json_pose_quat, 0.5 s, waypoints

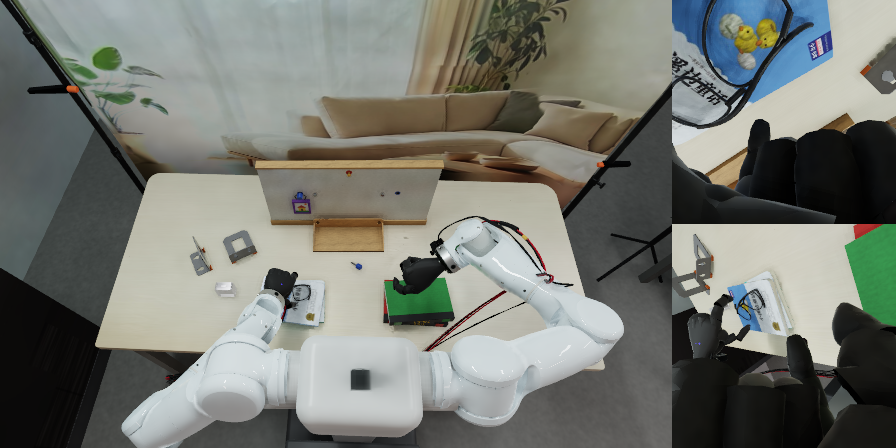R 337 -140 190, 17 21 -96, 37 -92 -14, 31, tips -8 -133 192, -6 -170 191, -20 -127 109, -5 -129 101, 11 -124 92. L 342 217 73, 10 -16 -98, 98 18 7, 67, tips -46 93 193, -41 171 192, -34 122 110, -15 126 104, -3 128 97. Camera -146 24 1277, 52 2 -85, 1 -100 -2
{"right": {"position": [0.337, -0.140, 0.190], "rotation": [0.089, -0.974, -0.182, -0.103], "gripper": 0.031, "thumb": [-0.008, -0.133, 0.192], "index": [-0.006, -0.170, 0.191], "middle": [-0.020, -0.127, 0.109], "ring": [-0.005, -0.129, 0.101], "little": [0.011, -0.124, 0.092]}, "left": {"position": [0.342, 0.217, 0.073], "rotation": [0.088, 0.641, 0.762, -0.030], "gripper": 0.067, "thumb": [-0.046, 0.093, 0.193], "index": [-0.041, 0.171, 0.192], "middle": [-0.034, 0.122, 0.110], "ring": [-0.015, 0.126, 0.104], "little": [-0.003, 0.128, 0.097]}}

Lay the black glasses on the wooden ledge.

{"right": {"position": [0.337, -0.140, 0.189], "rotation": [0.089, -0.974, -0.181, -0.103], "gripper": 0.035, "thumb": [-0.008, -0.133, 0.191]}, "left": {"position": [0.343, 0.219, 0.044], "rotation": [0.090, 0.636, 0.766, -0.027], "gripper": 0.071}}
